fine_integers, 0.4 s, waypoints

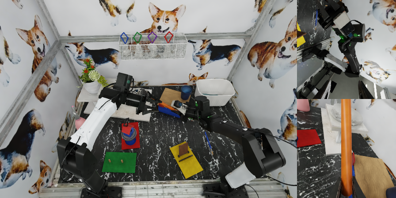R 393 -84 171, 56 72 -41, 83 -43 37, 16. L 291 21 342, -9 -95 -30, 35 -32 88, 43. Camera -129 67 884, 65 -1 -76, -3 -100 -1
39323,-8416,17126,-19187,-14993,-15246,1574,29099,2103,34243,18724,2762,-3372,4305

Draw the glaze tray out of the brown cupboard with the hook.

38978,-11059,23388,-15621,-15904,-18779,0,29091,2106,34235,18721,2754,-3362,4219
